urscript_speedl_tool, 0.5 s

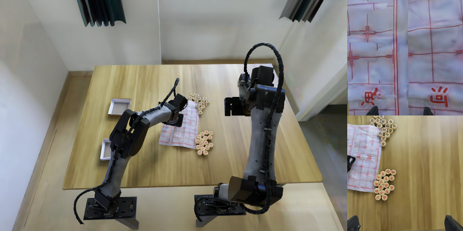R 258 611 446, 2 88 48, 100 -2 0, 93. L 16 911 578, 8 92 38, 98 0 -20, 47. Camera 932, 1 83 56, 100 -2 0

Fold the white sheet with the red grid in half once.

speedl(in_tool([0.000, 0.000, 0.000, 0.00, 0.00, 0.00]), a=5) # right
rq_move(0) # right
speedl(in_tool([-0.001, 0.000, 0.001, 0.00, 0.00, 0.00]), a=5) # left
rq_move(128) # left
